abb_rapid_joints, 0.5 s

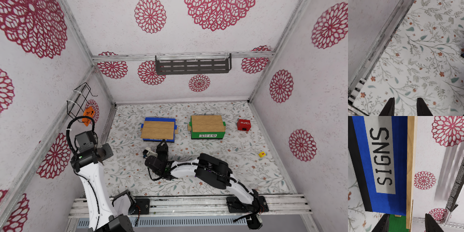R joints 70 134 86 14 73 -57, 322 130 93, 99 -8 -15, 15 -1 99, 43. L joints 30 56 63 -63 1 0, 208 420 220, 49 25 -84, 48 -88 1, 29. Camera -115 52 888, 64 1 -77, -2 -100 -3
T_ROB_R: MoveAbsJ [70.4,134.5,85.7,14.5,72.6,-57.3], vmax, fine, tool0;
T_ROB_R: g_MoveTo 42.6;
T_ROB_L: MoveAbsJ [29.6,56.3,62.6,-63.2,0.6,-0.1], vmax, fine, tool0;
T_ROB_L: g_MoveTo 28.6;

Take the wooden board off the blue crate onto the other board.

T_ROB_R: MoveAbsJ [70.5,134.9,86.7,14.9,72.8,-57.7], vmax, fine, tool0;
T_ROB_R: g_MoveTo 42.7;
T_ROB_L: MoveAbsJ [29.4,55.5,63.4,-63.1,-0.1,-1.0], vmax, fine, tool0;
T_ROB_L: g_MoveTo 28.2;
